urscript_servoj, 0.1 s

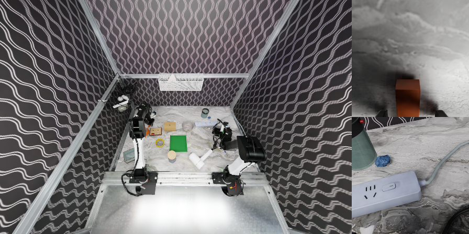R joints -4 96 24 48 1 10, 397 -332 63, 91 -8 -41, -15 -98 -14, 93. L joints 5 140 119 -69 1 30, 472 332 16, 1 -1 -100, -44 -90 0, 43. Camera -126 58 887, 63 1 -78, 1 -100 -1
servoj([-0.0626, 1.6812, 0.4137, 0.8358, 0.0143, 0.1819]) # right
rq_move(0) # right
servoj([0.0789, 2.4386, 2.0751, -1.1986, 0.0207, 0.5248]) # left
rq_move(138) # left

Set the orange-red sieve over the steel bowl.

servoj([0.0785, 2.4389, 2.0803, -1.2032, 0.0191, 0.5245]) # left
rq_move(171) # left
